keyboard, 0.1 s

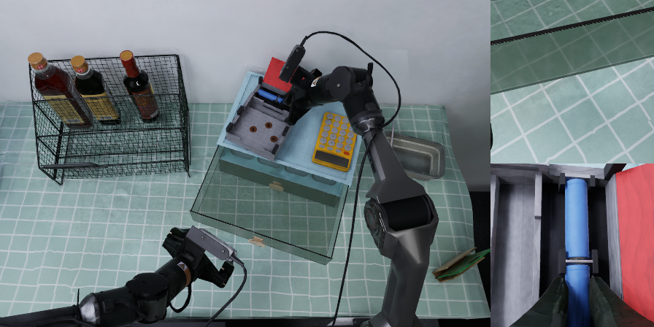R 109 732 511, -42 83 37, 47 -15 87, 14. L -65 797 177, 36 77 54, 84 0 -55, 99. Camera 937, 1 90 43, 100 -1 0

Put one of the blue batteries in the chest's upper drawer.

R> r7 x5
